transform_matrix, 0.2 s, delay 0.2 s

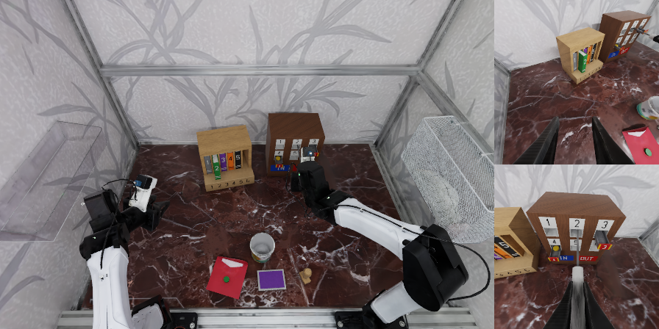R 430 -136 197, 90 -2 -44, 0 -100 5, 15. L 288 316 231, 78 -37 -50, -42 -91 1, 44. Camera -119 59 889, 64 0 -77, -1 -100 0
right matrix: 0.443 0.002 0.896 0.430 0.044 -0.999 -0.020 -0.136 0.895 0.048 -0.443 0.197; gripper: 0.015
left matrix: 0.456 -0.425 0.782 0.288 -0.206 -0.905 -0.372 0.316 0.866 0.009 -0.500 0.231; gripper: 0.044

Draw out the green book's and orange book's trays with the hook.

right matrix: 0.445 0.000 0.896 0.436 0.052 -0.998 -0.026 -0.135 0.894 0.058 -0.444 0.208; gripper: 0.000
left matrix: 0.455 -0.424 0.783 0.288 -0.206 -0.905 -0.371 0.316 0.867 0.008 -0.499 0.231; gripper: 0.045
